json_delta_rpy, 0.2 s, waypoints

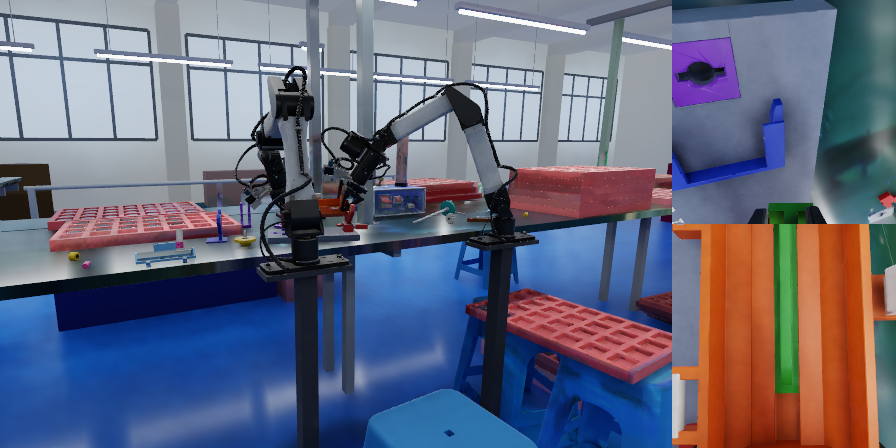R 323 57 105, 35 42 -84, 93 -27 25, 68. L 374 222 85, 15 -32 -94, 93 -27 25, 17. Camera -882 649 288, 89 -42 -18, -43 -90 0

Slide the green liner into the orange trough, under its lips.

{"right": {"grip": 0.30}, "left": {"position": {"x": -2.1, "y": -8.4, "z": 2.7}, "rotation": {"roll": -2.9, "pitch": 0.3, "yaw": -0.6}, "grip": 0.20}}
